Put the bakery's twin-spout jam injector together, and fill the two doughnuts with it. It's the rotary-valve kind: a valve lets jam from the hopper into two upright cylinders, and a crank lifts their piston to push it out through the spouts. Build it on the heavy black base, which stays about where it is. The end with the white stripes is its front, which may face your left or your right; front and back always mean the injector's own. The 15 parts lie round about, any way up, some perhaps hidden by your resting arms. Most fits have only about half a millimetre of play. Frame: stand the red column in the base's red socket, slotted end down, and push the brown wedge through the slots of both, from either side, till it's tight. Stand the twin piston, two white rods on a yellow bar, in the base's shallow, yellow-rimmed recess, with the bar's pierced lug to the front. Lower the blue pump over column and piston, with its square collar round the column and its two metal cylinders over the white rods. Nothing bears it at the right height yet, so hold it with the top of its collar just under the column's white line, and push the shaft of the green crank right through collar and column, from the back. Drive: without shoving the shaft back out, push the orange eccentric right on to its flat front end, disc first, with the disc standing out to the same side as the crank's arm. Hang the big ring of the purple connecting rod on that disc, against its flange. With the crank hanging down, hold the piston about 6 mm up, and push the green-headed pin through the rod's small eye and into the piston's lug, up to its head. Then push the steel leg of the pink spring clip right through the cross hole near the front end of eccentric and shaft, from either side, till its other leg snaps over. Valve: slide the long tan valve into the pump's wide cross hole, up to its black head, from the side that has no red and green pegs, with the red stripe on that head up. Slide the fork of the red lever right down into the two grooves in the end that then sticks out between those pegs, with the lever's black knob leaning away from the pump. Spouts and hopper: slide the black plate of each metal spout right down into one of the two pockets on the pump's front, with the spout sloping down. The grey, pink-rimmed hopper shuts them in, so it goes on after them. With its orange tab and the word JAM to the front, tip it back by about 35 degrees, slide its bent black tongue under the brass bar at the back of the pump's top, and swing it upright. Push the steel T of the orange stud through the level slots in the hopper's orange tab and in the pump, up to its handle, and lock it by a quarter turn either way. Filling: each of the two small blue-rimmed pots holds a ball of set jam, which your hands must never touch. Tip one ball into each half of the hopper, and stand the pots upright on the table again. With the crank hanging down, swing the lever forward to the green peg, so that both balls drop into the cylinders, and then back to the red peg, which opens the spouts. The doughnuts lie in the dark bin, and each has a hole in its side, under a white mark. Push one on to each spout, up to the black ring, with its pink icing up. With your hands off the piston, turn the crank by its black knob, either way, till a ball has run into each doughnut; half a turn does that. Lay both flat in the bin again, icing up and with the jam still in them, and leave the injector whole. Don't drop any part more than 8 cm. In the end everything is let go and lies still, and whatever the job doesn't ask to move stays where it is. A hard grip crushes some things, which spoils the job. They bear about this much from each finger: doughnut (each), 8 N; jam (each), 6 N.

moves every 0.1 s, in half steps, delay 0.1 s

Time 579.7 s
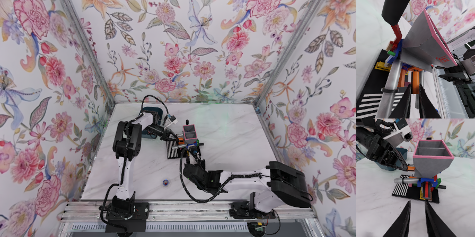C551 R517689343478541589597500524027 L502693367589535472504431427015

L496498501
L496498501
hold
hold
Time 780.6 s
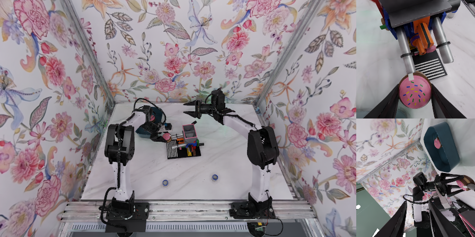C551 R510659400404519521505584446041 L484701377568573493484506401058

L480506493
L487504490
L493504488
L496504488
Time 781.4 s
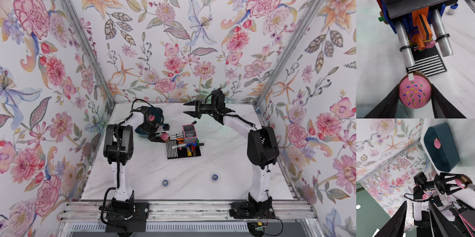C551 R510659400404519521505584446041 L482702377567573493484506402058

L498498497
hold
hold
hold
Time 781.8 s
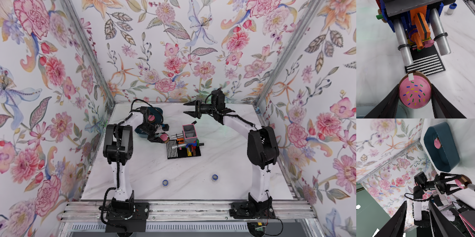C551 R510659400404519521505584446041 L481702376567573493484505401058

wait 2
L483480501501496502500
L463464501502494506500
L453436514506490505500
L450408530510486503500
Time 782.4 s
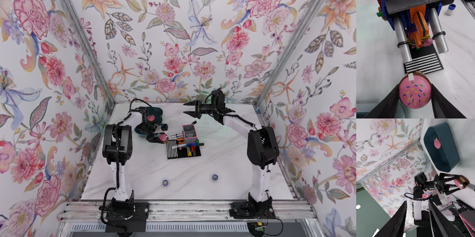C551 R510659400404519521505584446041 L477701376567574493487502401058

L470408553512486499500
L486424558508486494500
L500450550501486492500
L504472542496486491500
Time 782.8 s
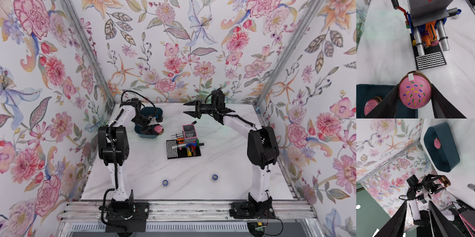C551 R510659400404519521505584446041 L473687385568573504493512401058

L505492529491488492500
L500502530491488492500
L499504531492486493500
L498504534495486494500
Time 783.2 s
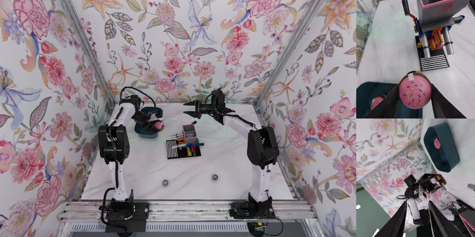C551 R510659400404519521505584446041 L473686388569572505498509400058

L498504534497486492500
L499502538500488493500
L499502541501488494500
L500502543501488494500
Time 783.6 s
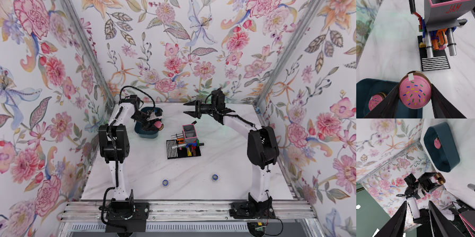C551 R510659400404519521505584446041 L472687390570571506503506400058

L499502536502490496500
L502500529502492496500
L502500526502494496500
L503500523502496496500
